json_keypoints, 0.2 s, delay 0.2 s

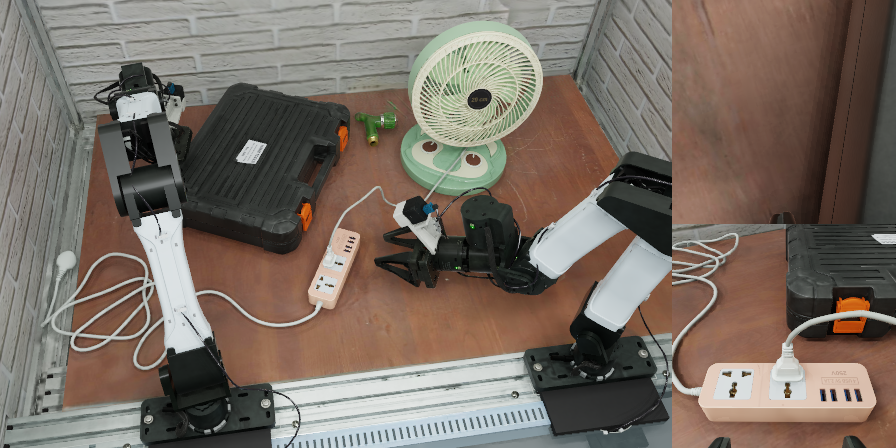R 206 -8 107, 43 85 -32, 89 -45 -1, 47. L 539 356 56, 44 -12 -89, -30 -95 -2, 0. Camera -449 174 993, 63 -9 -77, -14 -99 0
{"right": {"points": [155.2, -109.8, 145.8, 176.3, 7.0, 107.7, 236.4, -23.4, 107.2]}, "left": {"points": [486.8, 369.6, 162.6, 536.3, 346.2, 55.4, 542.3, 365.2, 55.8]}}

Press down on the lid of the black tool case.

{"right": {"points": [157.9, -108.4, 149.1, 179.5, 9.0, 113.0, 239.7, -21.6, 113.1]}, "left": {"points": [472.2, 337.7, 162.8, 516.1, 307.0, 55.0, 522.8, 325.8, 54.3]}}
